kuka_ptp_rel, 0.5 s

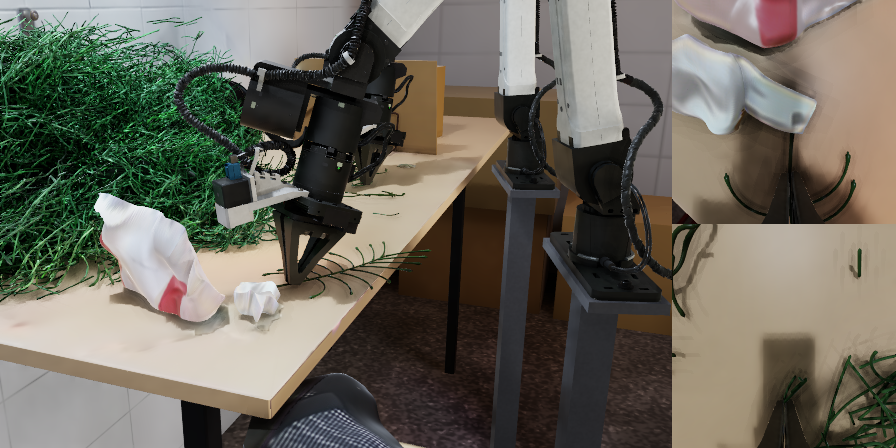R joints 5 94 48 -37 -9 -49, 279 -182 67, 12 16 -98, 81 -59 0, 2. L joints 5 101 54 -27 -9 -28, 344 287 67, 26 18 -95, 56 -83 -1, 3. Camera 247 984 337, 7 -95 -29, -100 -7 0

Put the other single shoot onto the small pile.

R: PTP_REL {A1 -0.20, A2 -1.99, A3 3.00, A4 -5.46, A5 -0.44, A6 -1.57}
R: GRIP(0.0)
L: PTP_REL {A1 -8.62, A2 -7.07, A3 4.53, A4 -13.67, A5 -2.24, A6 -11.40}
L: GRIP(0.0)
